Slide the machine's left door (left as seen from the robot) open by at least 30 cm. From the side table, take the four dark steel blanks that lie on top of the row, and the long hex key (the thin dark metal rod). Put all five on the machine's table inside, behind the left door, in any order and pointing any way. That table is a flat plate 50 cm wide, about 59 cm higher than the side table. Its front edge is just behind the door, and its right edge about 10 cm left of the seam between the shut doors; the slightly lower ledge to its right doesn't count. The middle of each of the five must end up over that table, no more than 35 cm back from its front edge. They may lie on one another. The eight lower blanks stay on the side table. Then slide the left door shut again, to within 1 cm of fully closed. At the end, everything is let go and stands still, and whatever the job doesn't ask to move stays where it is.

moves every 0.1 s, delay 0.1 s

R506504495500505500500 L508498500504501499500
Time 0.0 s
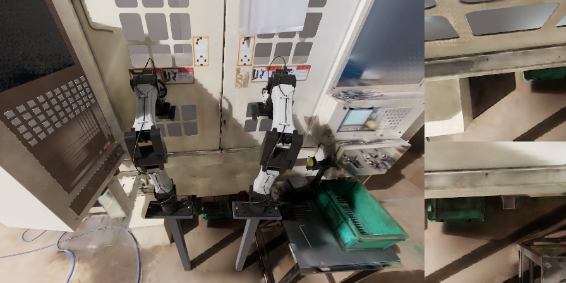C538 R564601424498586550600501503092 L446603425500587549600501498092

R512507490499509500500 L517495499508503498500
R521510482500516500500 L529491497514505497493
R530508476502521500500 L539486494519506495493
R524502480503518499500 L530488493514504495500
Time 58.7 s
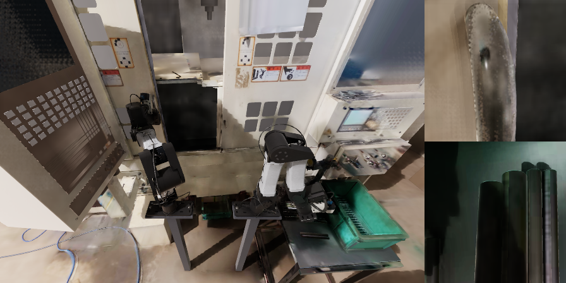C538 R619690350554584495492499400022 L432598443506508599600502493012

R515447513500493491490 L461500497499482499490
R514443518500492490490 L461500497498482499490
R512441523501491490490 L461500497498482499490
R509435527501490490490 L461500497499482499490
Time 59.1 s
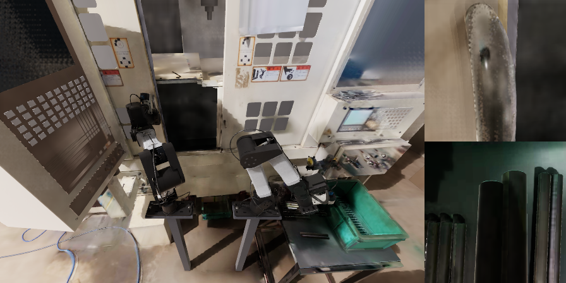C538 R617680353554584498497500400022 L432598443506508599600502493012

R507431530502490489490 L461500497499482499490
R504426535502490488490 L461500497498482499490
R501424536503491488490 L461500497498482499490
R497424538503491489490 L461500497499482499490
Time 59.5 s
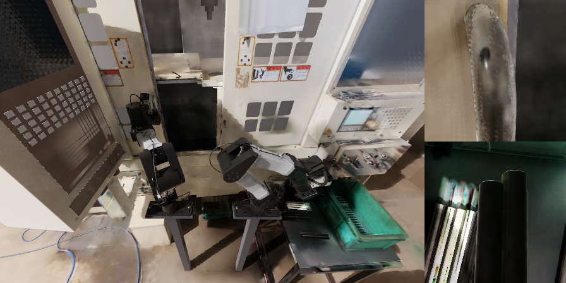C538 R613662364555583508514500401023 L432598443506508599600502493012

R495424538504491489490 L461499497499482499490
R491427540505490488490 L461500497498482499490
R488428540506490488490 L461500497498482499490
R484431541507489489490 L461500497499482499490
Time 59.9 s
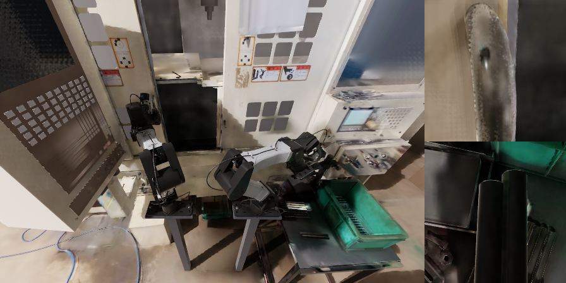C538 R607643378556580520532501405022 L432598443506508599600502493012

R482432541507488489490 L461500497499482499490
R479434542508487489490 L461500497498482499490
R478437543508486490490 L461500497498482499490
R476440543509485490490 L461500497499482499490
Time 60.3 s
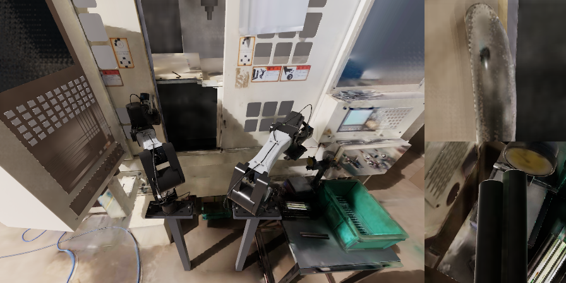C538 R596625393555575537553502415022 L432598443506508599600502493012

R475441543509485490490 L461499497499482499490
R472444542510484491490 L461500497498482499490
R470444541510483492490 L461500496498482499490
R468445538511483492490 L461500497499482499490
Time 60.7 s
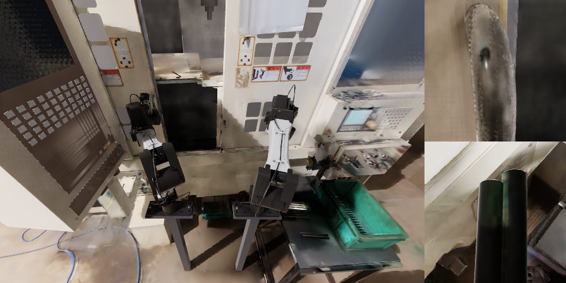C538 R584611409548569555573503432022 L432598443506508599600502493012

R465445536512482492490 L461500497499482499490
R463447533512482493490 L461500497498482499490
R461446532513481493490 L461500497498482499490
R459445529514481493490 L461500497499482499490
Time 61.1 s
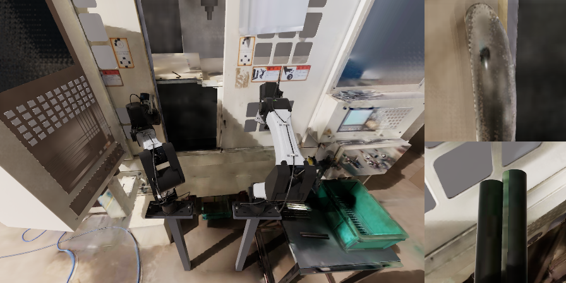C538 R570598420535562570588505452022 L432598443506508599600502493012

R456446526515480494490 L461500497499482499490
R454447522515480494490 L461500497498482499490
R452448519515480495490 L461500497498482499490
R456453514515483496490 L461500497499482499490
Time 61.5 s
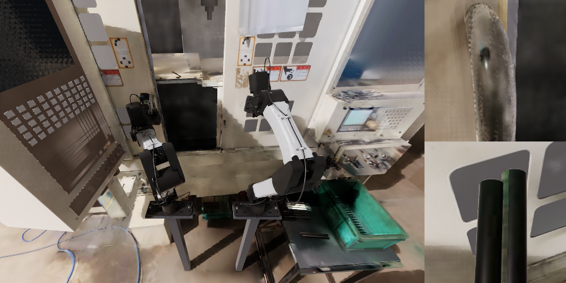C538 R553585428517551584597506477022 L432598443506508599600502493012

R461458511514485497490 L461500497499482499490
R465461508513487497490 L461500497498482499490
R466460509513488498490 L461500497498482499490
R465460509514488499490 L461500497499482499490
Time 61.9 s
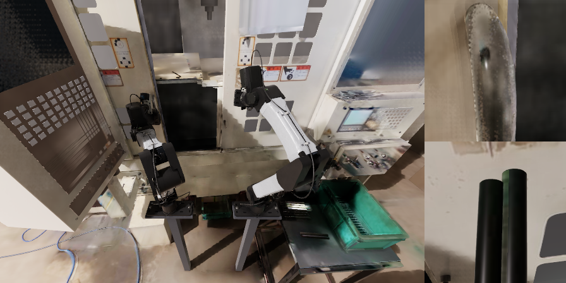C538 R538577432500542591600505498023 L432598443506508599600502493012

R465460509514488499490 L461500497499482499490
R476468506511492499490 L461500497498482499490
R475468508511492500490 L461500497498482499490
R471465509512490501490 L461500497499482499490
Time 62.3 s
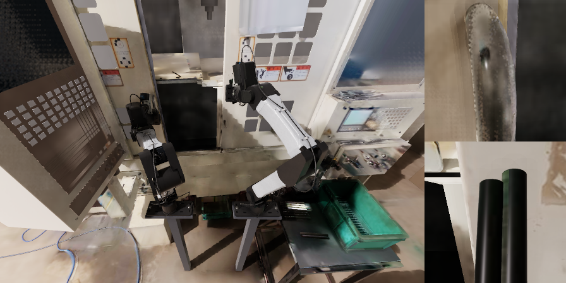C538 R527571434488534593599504511023 L432598443506508599600502493012

R464461511513487501490 L461500497499482499490
R471467508511489501490 L461500497498482499490
R470467509511489501490 L461500497498482499490
R467465511512489502490 L461500497499482499490
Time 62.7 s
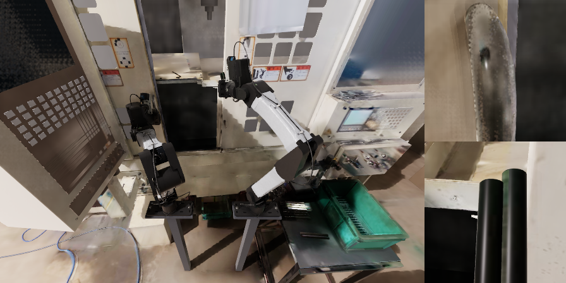C538 R518566437479527594598503521022 L432598443506508599600502493012

R461461514513487503490 L461500497499482499490
R468467510511489502490 L461500497498482499490
R469468512511489502490 L461500497498482499490
R468465514512490503490 L461500497499482499490
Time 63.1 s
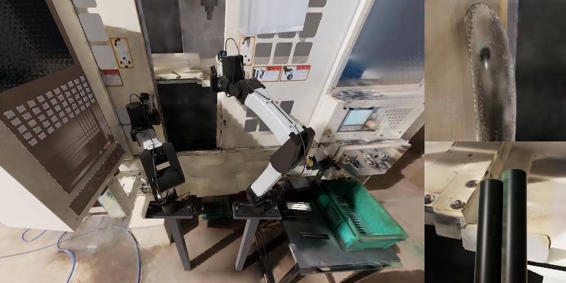C538 R507560443469519593595502531022 L432598443506508599600502493012

R464460518514489505490 L461500497499482499490
R470467513511490504490 L461500497498482499490
R471470514511491504490 L461500497498482499490
R470467517512491504490 L461500497499482499490
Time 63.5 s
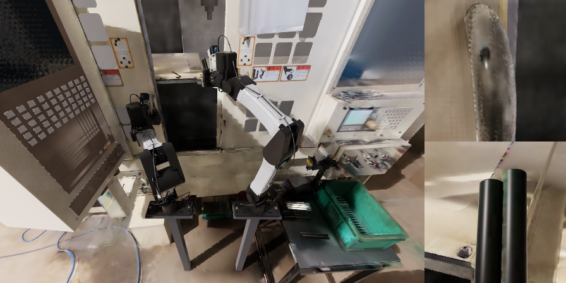C538 R498555449461511591592501539022 L432598443506508599600502493012

R466463521514491505490 L461500497499482499490
R472469515511492504490 L461500497498482499490
R473473517510492504490 L461500497498482499490
R472470519511492505490 L461500497499482499490
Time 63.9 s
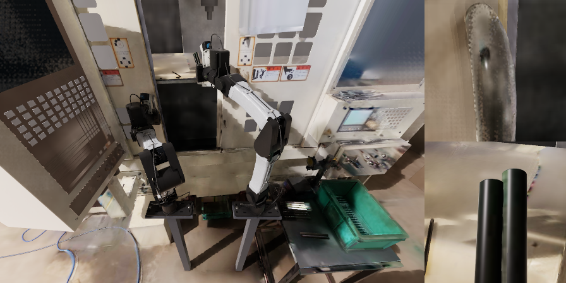C538 R488551457455504589589501545023 L432598443506508599600502493012

R469466523513492505490 L461500497499482499490
R478474515510494504490 L461500497498482499490
R482479515508496503490 L461500497498482499490
R486478515508497503490 L461500497499482499490
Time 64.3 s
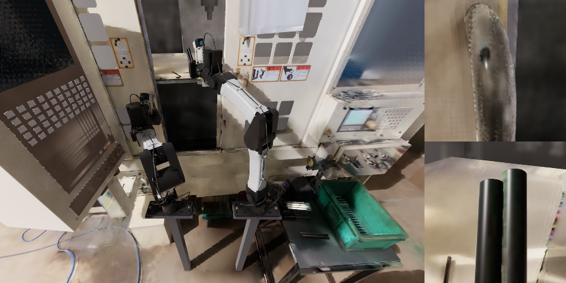C538 R479548465450497587587501550022 L432598443506508599600502493012

R486475515509497504490 L461500497499482499490
R489479513508497503490 L461500497498482499490
R491482511507498503490 L461500497498482499490
R493481509507498503490 L461500497499482499490
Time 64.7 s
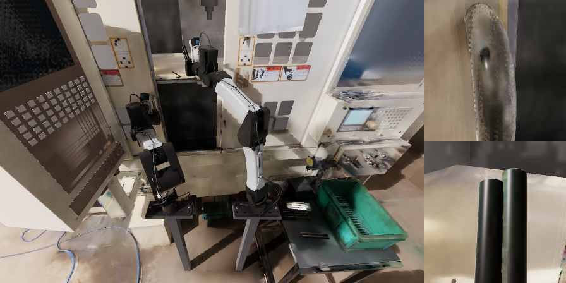C538 R474547470448495585586501552022 L432598443506508599600502493012

R495481507507499503490 L461500497499482499490
R496481506507499503490 L461500497498482499490
R497482505506499502490 L461500497498482499490
R498482503506499502490 L461499497499482499490
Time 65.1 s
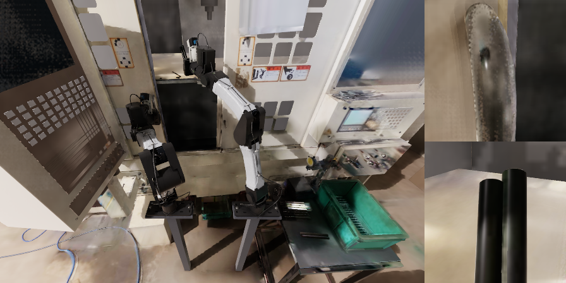C538 R472547473448493585585501552022 L432598443506508599600502493012

R498483503506499502490 L461500497499482499490
R497485504506499502490 L461500497498482499490
R498486504505499502490 L461500497498482499490
R499487502505499501490 L461499497499482499490
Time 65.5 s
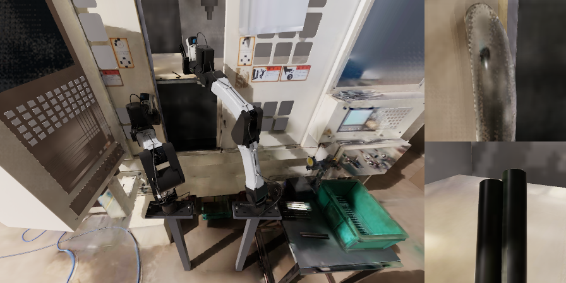C538 R471546475448492585585501552022 L432598443506508599600502493012

R500486500505499501490 L461500497499482499490
R501485499505499502490 L461500497498482499490
R502484499505499502490 L461500497498482499490
R501485499505499502490 L461500497499482499490
R501485499505499502490 L461500497499482499490
R502485499505499502490 L461500497498482499490
R501485499505499502490 L461500497498482499490
R501485499505499502490 L461500497499482499490
R502485499505499502490 L461500497499482499490
R502485499505499502490 L461500497498482499490
R502485499505499502490 L461500497498482499490
R502485499505499502490 L461500497499482499490
R502485499505499502490 L461500497499482499490
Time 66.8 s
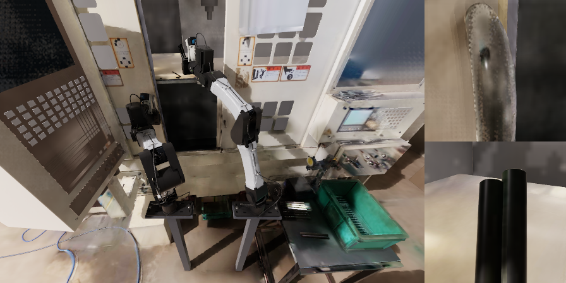C538 R470546475447492585585501553022 L432598443506508599600502493012

R502486500504500502490 L461500497498482499490
R502491500503500501490 L461500497498482499490
R502496501 L461500497499482499490
R501500502 L461500497499482499490
